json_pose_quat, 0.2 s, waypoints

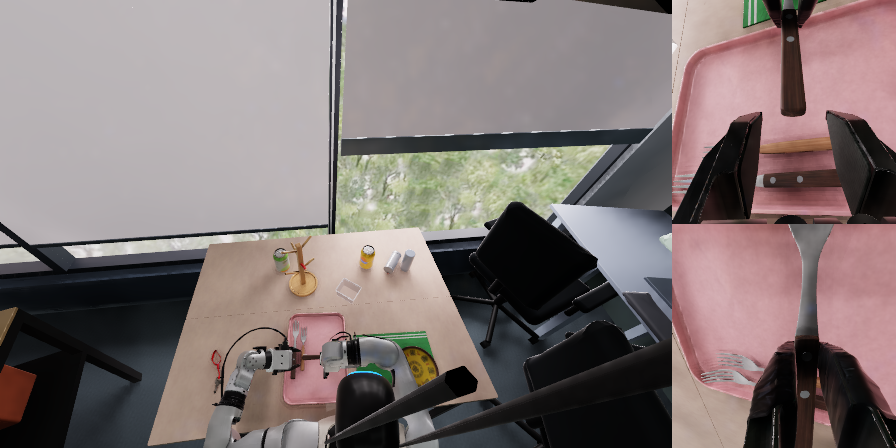R 233 85 81, 33 6 -94, -94 -6 -34, 13. L 218 186 100, 26 -77 -58, -94 -8 -33, 36. Camera -44 72 1007, 70 1 -71, 5 -100 3
{"right": {"position": [0.233, 0.085, 0.081], "rotation": [0.137, -0.722, 0.671, -0.104], "gripper": 0.013}, "left": {"position": [0.218, 0.186, 0.100], "rotation": [0.184, 0.600, -0.654, 0.421], "gripper": 0.036}}

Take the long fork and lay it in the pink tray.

{"right": {"gripper": 0.000}, "left": {"position": [0.223, 0.169, 0.092], "rotation": [0.187, 0.601, -0.652, 0.423]}}
